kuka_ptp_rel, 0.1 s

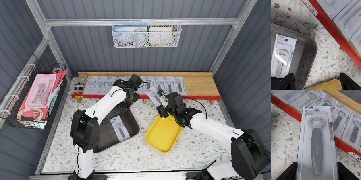R joints 31 85 53 -9 9 -9, 373 -112 150, 71 25 -66, 48 -85 20, 67. L joints -33 114 104 -66 -11 -76, 383 90 153, 30 2 -95, 67 -71 20, 83. Camera -107 54 902, 62 -1 -78, -2 -100 -1

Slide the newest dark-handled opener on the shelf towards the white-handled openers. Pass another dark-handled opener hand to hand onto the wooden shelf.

R: PTP_REL {A1 -2.30, A2 0.00, A3 0.37, A4 -0.34, A5 -1.04, A6 0.21}
R: GRIP(54.3)
L: PTP_REL {A1 0.16, A2 -0.45, A3 -1.02, A4 0.32, A5 0.16, A6 0.73}
L: GRIP(83.8)
